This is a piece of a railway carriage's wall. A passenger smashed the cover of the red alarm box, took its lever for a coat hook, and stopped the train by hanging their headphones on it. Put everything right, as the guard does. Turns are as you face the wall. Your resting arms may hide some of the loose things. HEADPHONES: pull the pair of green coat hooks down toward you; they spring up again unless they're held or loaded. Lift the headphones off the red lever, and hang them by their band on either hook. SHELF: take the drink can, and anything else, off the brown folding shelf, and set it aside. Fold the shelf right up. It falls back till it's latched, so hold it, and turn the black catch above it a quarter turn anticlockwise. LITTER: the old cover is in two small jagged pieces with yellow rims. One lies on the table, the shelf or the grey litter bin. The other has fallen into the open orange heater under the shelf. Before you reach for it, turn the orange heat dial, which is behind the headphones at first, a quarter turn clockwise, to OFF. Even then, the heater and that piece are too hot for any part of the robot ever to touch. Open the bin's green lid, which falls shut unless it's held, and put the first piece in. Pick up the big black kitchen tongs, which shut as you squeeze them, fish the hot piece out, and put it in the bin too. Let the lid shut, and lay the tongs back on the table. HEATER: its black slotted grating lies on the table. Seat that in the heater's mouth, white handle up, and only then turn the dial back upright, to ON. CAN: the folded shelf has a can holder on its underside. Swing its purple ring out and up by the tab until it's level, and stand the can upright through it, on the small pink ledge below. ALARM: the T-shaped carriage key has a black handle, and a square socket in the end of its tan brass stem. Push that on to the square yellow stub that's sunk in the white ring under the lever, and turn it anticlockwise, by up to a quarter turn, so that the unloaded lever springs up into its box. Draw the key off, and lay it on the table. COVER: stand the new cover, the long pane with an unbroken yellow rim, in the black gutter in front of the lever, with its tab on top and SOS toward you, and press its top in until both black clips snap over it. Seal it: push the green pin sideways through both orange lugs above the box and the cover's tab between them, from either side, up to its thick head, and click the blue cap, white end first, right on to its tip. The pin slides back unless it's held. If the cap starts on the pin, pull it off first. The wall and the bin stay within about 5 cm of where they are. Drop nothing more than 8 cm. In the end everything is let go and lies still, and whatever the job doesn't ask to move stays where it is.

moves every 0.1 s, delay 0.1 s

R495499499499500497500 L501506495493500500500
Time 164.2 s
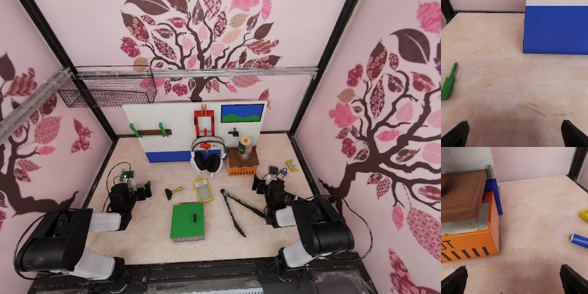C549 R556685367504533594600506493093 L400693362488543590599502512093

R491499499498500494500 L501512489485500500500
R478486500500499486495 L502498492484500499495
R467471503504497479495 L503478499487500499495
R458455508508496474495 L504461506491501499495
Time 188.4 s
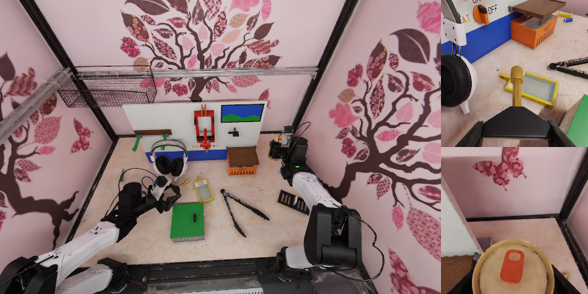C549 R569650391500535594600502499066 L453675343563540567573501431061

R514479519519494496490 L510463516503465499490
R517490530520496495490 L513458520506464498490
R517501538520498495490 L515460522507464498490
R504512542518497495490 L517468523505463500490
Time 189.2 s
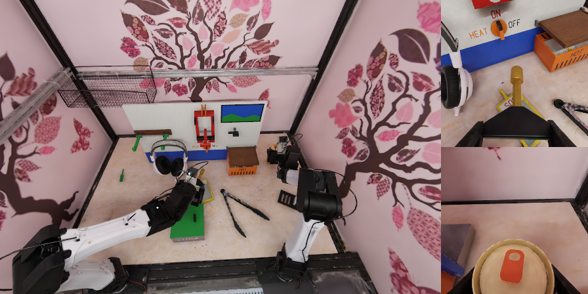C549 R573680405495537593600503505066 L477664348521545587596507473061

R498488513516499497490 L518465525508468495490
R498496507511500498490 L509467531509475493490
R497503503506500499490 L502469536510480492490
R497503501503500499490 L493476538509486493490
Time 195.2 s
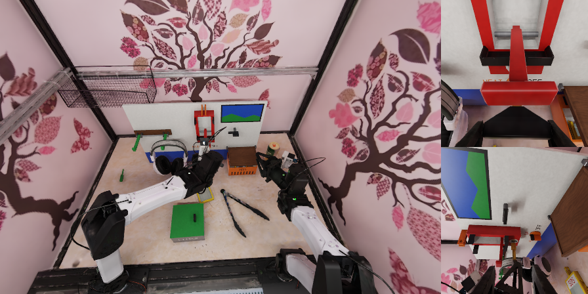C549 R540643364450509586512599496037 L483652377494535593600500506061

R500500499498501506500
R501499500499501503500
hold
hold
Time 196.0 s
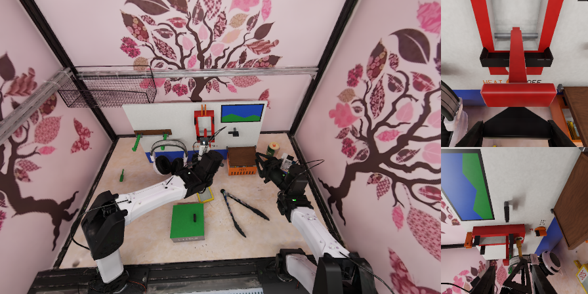C549 R540643364450509586504600492037 L484651377494535594600499506061

L498509501496499502490
L498510500497499502490
L498510500497499502490
L499510499497500502490
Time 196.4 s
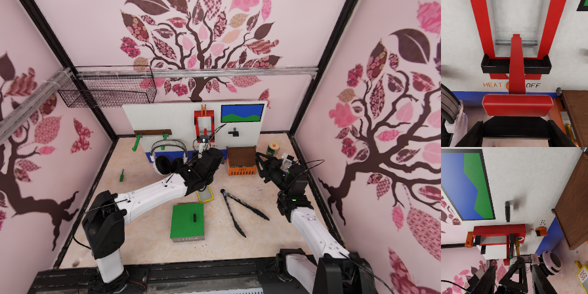C549 R540643364450508586504600492037 L484650378494536593600498507061

L499510499497500502490
L499509499498500502490
L499507499
L500505500
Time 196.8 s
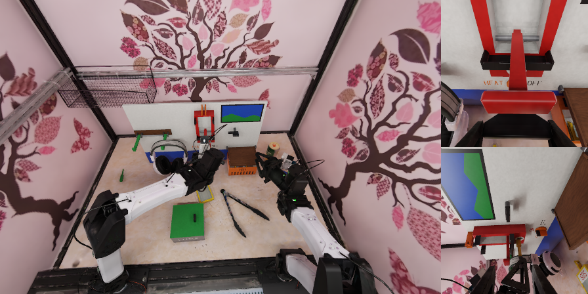C549 R540643364450508586504600492037 L483651378493537593600500508061

L499503500
L500503499
L499502499
L500503499
L500502499
L500502499
L500502499
L500502499
hold
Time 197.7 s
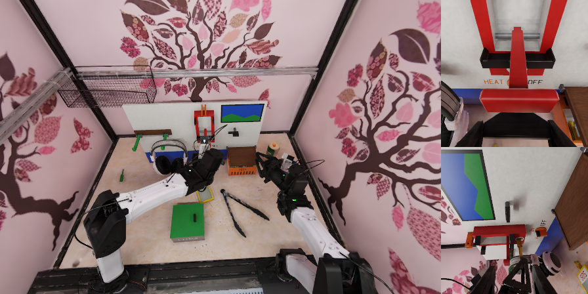C549 R540643364450508586504600492037 L483652378493537592600500508061

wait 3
L500500502
L500499504
L500499508
L500498512
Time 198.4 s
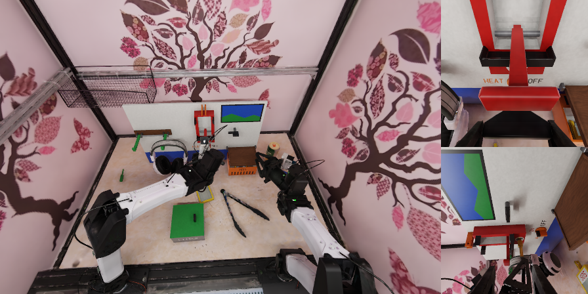C549 R540643364450508586504600492037 L483653378493538592600500508061

L501497512
L502493512
L502490513503500498490
L502490515503500498490
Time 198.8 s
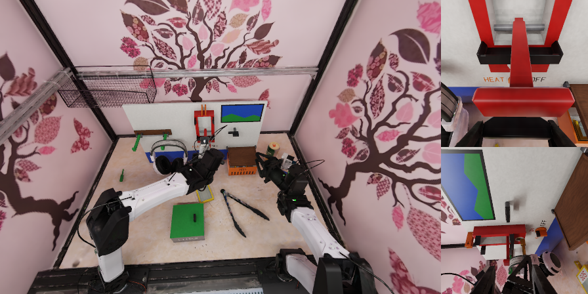C549 R540643364450508586504600493037 L483655379492540592600502508061

L502490517503500498490
L502490519503500498490
L502490519504500497490
L502490518504500496490
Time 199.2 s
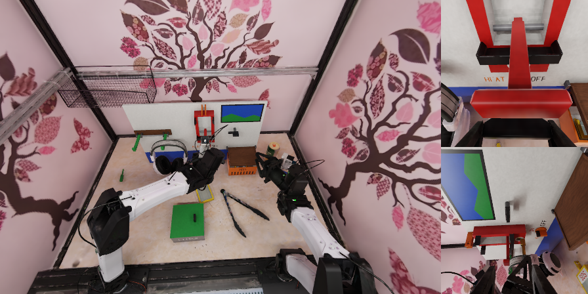C549 R540643364450508586504600493037 L483655379491540591600504508061

L502491518504500496490
L502491519505500496490
L502491519505500496490
L502491519504500496490
L502491518504500495490
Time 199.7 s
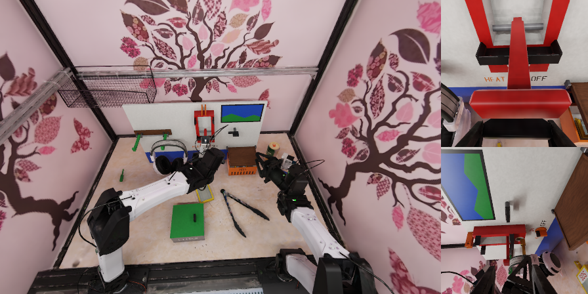C549 R540643364450508586504600493037 L483655379491541591600504508061

L502491518505499495490
L502491513505500495490
L502491508504499495490
L502491508504499495490
L502491504504499495490
L502491501504500495490
L502492499504500495490
L502491496504500496490
L502488493504499496490
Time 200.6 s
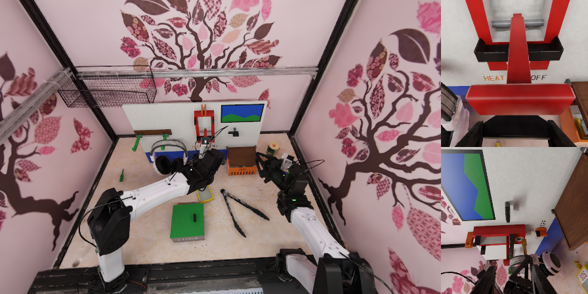C549 R540643364450508586504600493037 L483656379491540591600504508061

L502485492504499496490
L500482495504499496490
L500481497505499496490
L499480498505499496490
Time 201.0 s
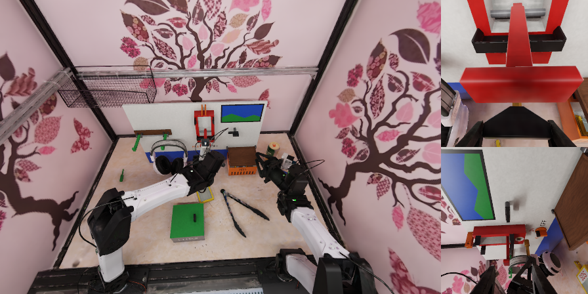C549 R540643364450508586504600493037 L483658378492541591600503508061

L499479498505499496490
L498479498505499497490
L499479499505499497490
L498484499504499498490
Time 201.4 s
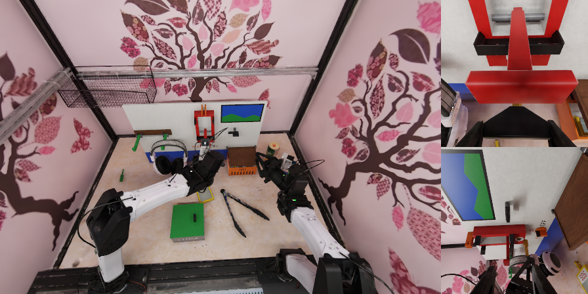C549 R540643364450508586504600493037 L483656378492540591600502508061

L499491500
hold
L500502500
L500502500
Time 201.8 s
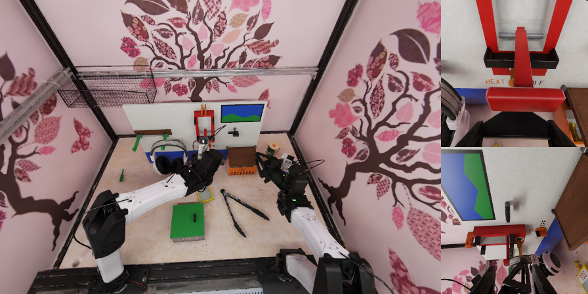C549 R540643364450508586504600493037 L482652377492537593600499509061

L500502500
L500502500
L500502500
L500502500
L500502500
L500502500
L500502500
L500502500
L500502500
L500502500
L500502500
L500502500
L500502500
L500502500
L500502500
L500502500
L501502502
L501501503
L502501504
L503500505
L503500504
L504500504
L504501503
L505501503
L504501504
L504501503
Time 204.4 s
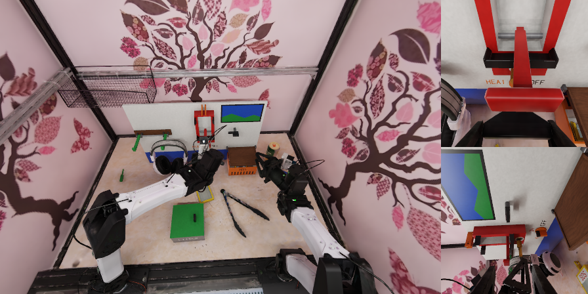C549 R540643364450508586504600493037 L483652378492537593600501509061

L503502502
L502501501
hold
hold
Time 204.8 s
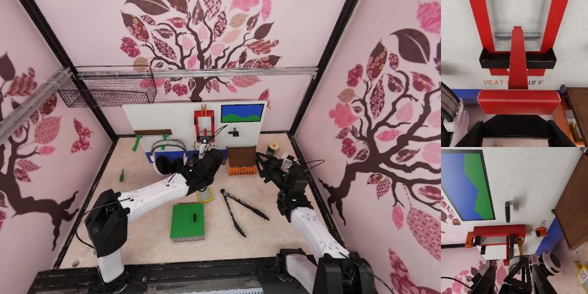C549 R540643364450508586504600493037 L483652378492537593600501508061

hold
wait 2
L500500502
L499500503
L499500504
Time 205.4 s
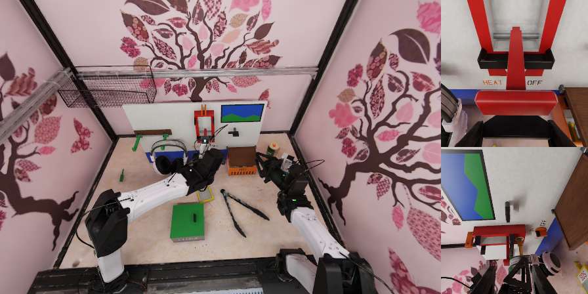C549 R540643364450508586504600493037 L484652378493537593600500508061

L498500505
L498500507
L498500508
L498500509
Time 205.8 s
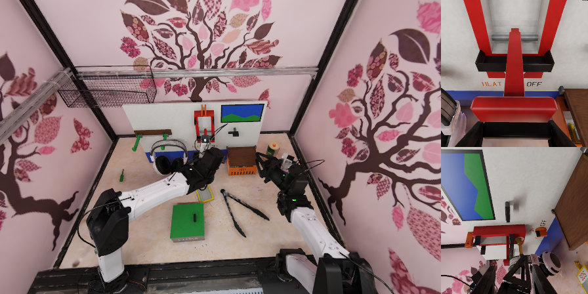C549 R540643364450508586504600493037 L484652379493537593600500508061

L499500509
L499499508
L500499507
L500499505
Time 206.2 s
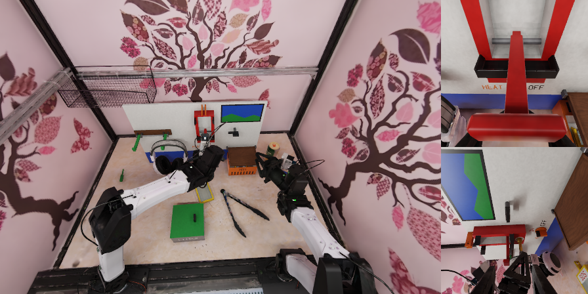C549 R540643364450508586504600493037 L483652382492537592600501508061

L500500505
L500500504
L500499503
L500499502
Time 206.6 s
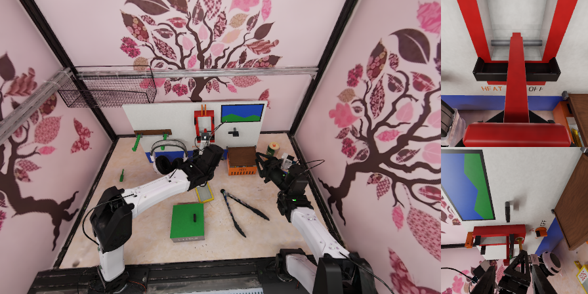C549 R540643364450508586504600493037 L483652383492537592600501508061

L500499502
hold
hold
hold
hold
